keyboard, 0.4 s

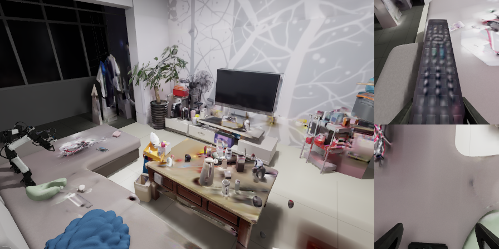R -1491 1056 1747, 25 89 37, 82 1 -57, 94. L -2075 1125 2235, 39 52 76, 80 21 -56, 53. Camera 1366, 0 40 92, 100 0 0

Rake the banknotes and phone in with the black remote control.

L> d52 f5 w22 i3 e2 j10 x40
